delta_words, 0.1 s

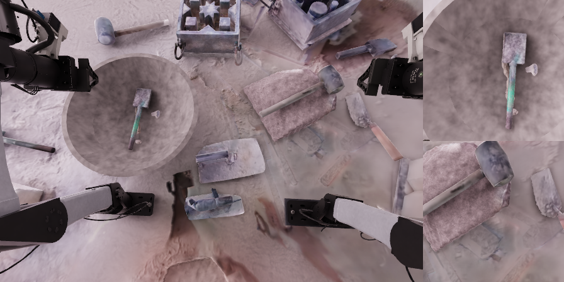R 366 430 249, 3 91 42, 99 1 -11, 90. L -331 447 280, 2 91 41, 100 -1 -3, 90. Camera 762, -2 96 27, 100 2 0

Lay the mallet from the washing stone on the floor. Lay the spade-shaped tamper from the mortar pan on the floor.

R left 7 down 29 away 27 tipnear 3 cw 15 tipleft 2 close 6 L right 10 down 32 away 3 tipnear 1 cw 1 close 6
